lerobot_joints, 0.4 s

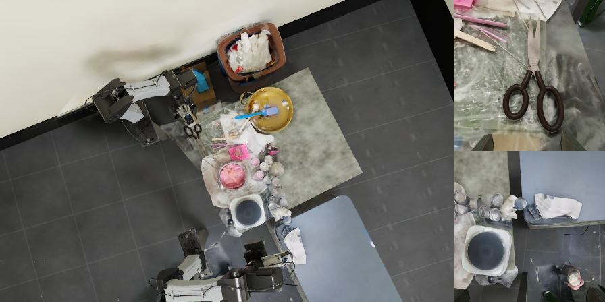R joints -12 77 98 -83 -5 -10, 277 -352 313, 48 0 -88, -1 -100 0, 92. L joints 9 81 36 -50 42 94, 197 228 60, 6 -68 -73, -99 -11 2, 55. Camera 253 -49 1489, 3 7 -100, 92 -38 0
{"right_j1.pos": -12.0, "right_j2.pos": 76.7, "right_j3.pos": 97.9, "right_j4.pos": -83.3, "right_j5.pos": -5.4, "right_j6.pos": -10.1, "right_grip.pos": 100, "left_j1.pos": 9.4, "left_j2.pos": 81.0, "left_j3.pos": 36.5, "left_j4.pos": -49.6, "left_j5.pos": 42.5, "left_j6.pos": 94.0, "left_grip.pos": 59}

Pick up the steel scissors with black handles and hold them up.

{"right_j1.pos": -12.0, "right_j2.pos": 76.7, "right_j3.pos": 97.9, "right_j4.pos": -83.3, "right_j5.pos": -5.4, "right_j6.pos": -10.1, "right_grip.pos": 100, "left_j1.pos": 8.9, "left_j2.pos": 80.3, "left_j3.pos": 34.5, "left_j4.pos": -48.5, "left_j5.pos": 44.9, "left_j6.pos": 95.2, "left_grip.pos": 61}
